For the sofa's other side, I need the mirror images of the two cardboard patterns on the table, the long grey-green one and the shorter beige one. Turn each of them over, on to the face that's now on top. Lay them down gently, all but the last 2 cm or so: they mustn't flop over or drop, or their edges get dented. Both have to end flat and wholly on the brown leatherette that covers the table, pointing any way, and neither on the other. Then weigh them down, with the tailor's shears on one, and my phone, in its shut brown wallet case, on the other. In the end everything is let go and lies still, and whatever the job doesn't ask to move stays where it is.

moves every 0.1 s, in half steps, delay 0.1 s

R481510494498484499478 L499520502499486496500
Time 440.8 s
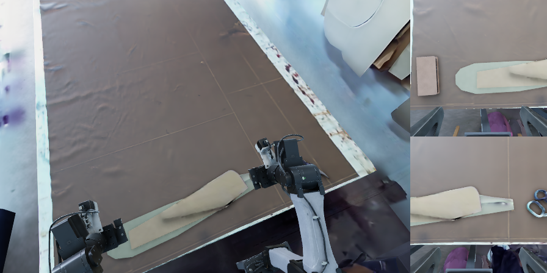C560 R552694328485590540594500535092 L424693277485589543593498536092

R463518490496470501478 L501540504499472489500
R446528485495456503488 L500556506499458485500
R434530483494446504500 L499552508502450486500
R428532481494442504500 L497546510506446489500
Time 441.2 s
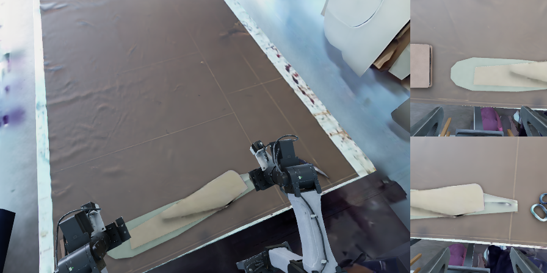C560 R547698326481592534587500549071 L425703278487593536586493550092

R425528484496440507500 L495542509507442492500
R423530484496440507500 L495542509509442492500
R426530482496440507500 L494542511509440492500
R425530480495440509500 L493544510509440490500
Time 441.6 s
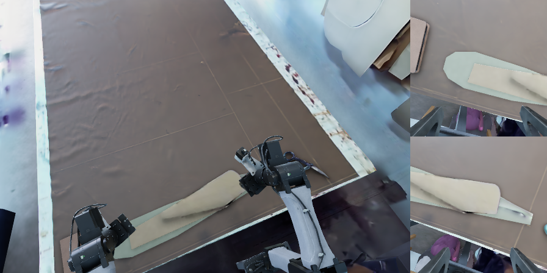C560 R537703323472593525571502571071 L426714278485594529569489571092

R425528480493440508500 L492544512507440490500
R425528478493440508500 L492546512507442490500
R425530478493438508500 L494552513506442489500
R428528475493440508500 L496558513502442488500
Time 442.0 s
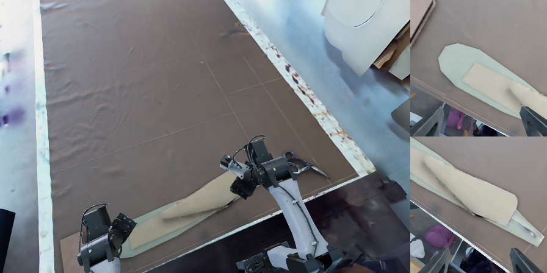C560 R528708321467593512548506588071 L427722279483595526546484587092

R429530473493440510500 L496562513500442485500
R429530473491440510500 L496562513500442485500
R427528472491440510500 L494564511500442485500
R428526470491440510500 L496564511500442487500
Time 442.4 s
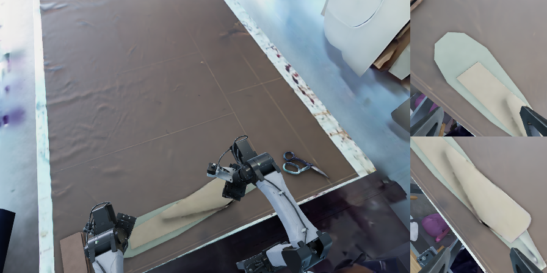C560 R518714318465594498522510597071 L427732281485597520519483597092

R427520472493440510500 L498564512500442487500
R429512473494440513500 L498564512498444487500
R429512473492440512500 L499564510499444485500
R451504476493458510500 L498544506499458489500
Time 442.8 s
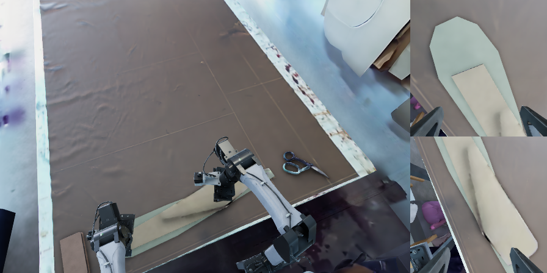C560 R508719317466593486493512599071 L427743283488598515492484598092

R457504471491460510500 L501542504501462490500
R464502469489464507500 L503538505501464490500
R460504468487462506500 L505542504500466487500
R471502467486472504500 L506532500497474489500
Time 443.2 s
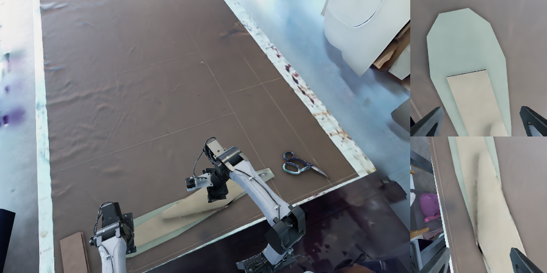C560 R501722316467592481475511596071 L427749284489599513474485595092

R479500466484476503500 L508528501499478489500
R483496467486478504500 L508524501499480491500
R481498469486478504500 L509528497497482489500
R481500467484480503500 L509528497495482488500
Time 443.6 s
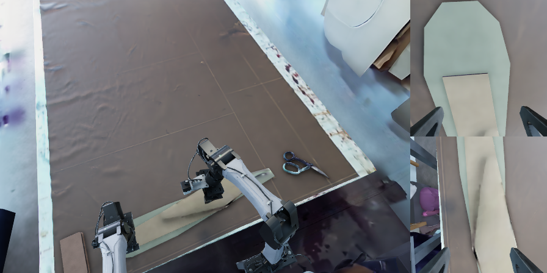C560 R499724316469592477466512593071 L426752285490599512464485592092

R481500467485480501500 L510526495497484489500
R481498467485480501500 L510526495497484491500
R483496467485482501500 L511524493497484491500
R491494468483486501500 L508520494497488491500
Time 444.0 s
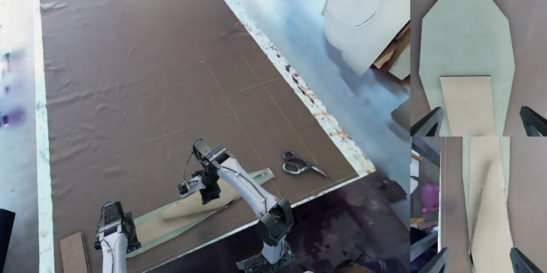C560 R496725315470592474458512590071 L427754285491599512458486589092

R497494470483492501500 L509514492496492492500
R499492470485494501500 L509510492496496492500
R499490470485496501500 L509510490496498494500
R498492472485496501500 L508510488494498494500
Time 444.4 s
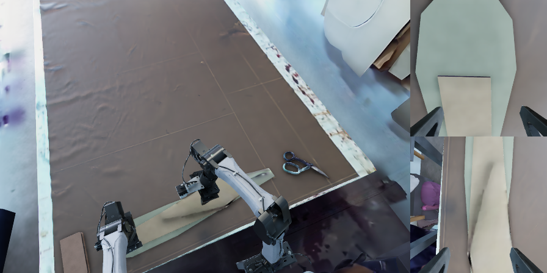C560 R495725315471592473456512589071 L427755286492599512455485588092

R500492473485496501500 L508510488494498494500
R500492475487496500500 L507508490496498494500
R500494481490498499500 L507504492
R500496487494498498500 L504502493
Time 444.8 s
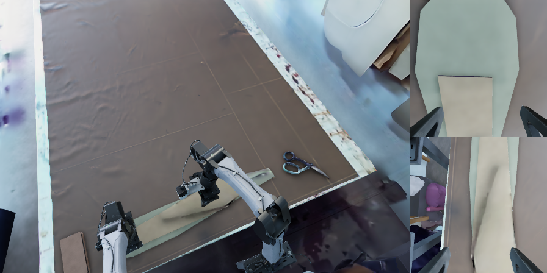C560 R495724312471590468455517588071 L427756286493599511455487588092

R501500496 L502502494
L502500494
L502500494
L502500494
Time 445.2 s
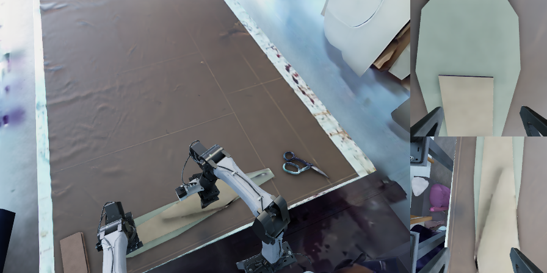C560 R495724311472590466454519587071 L427756286493599512454487588092

L502500494
L502500494
L501500496
hold
